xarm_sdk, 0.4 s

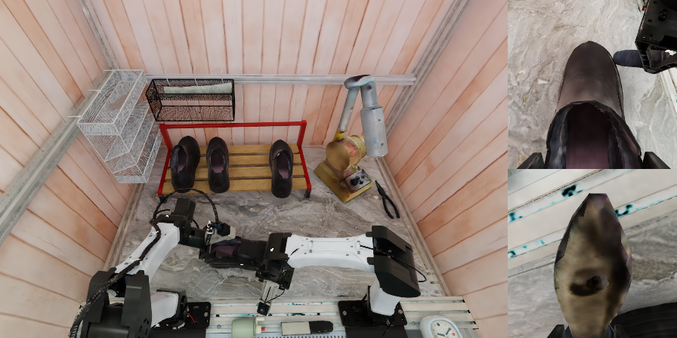R 87 2 62, -1 -4 -100, 37 93 -4, 33. L 178 144 119, -1 -84 -54, -100 1 0, 68. Camera -120 78 871, 64 -2 -77, -1 -100 1
right.set_servo_cartesian([86.6, 2.5, 62.3, -177.7, 0.2, 158.4])
right.set_gripper_position(303)
left.set_servo_cartesian([178.1, 143.9, 119.3, -179.8, -57.1, -90.6])
left.set_gripper_position(627)

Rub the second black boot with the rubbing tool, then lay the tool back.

right.set_servo_cartesian([89.5, -16.3, 68.0, -176.3, -2.1, 155.1])
right.set_gripper_position(0)
left.set_servo_cartesian([175.2, 144.1, 116.4, -178.6, -56.2, -92.6])
left.set_gripper_position(256)
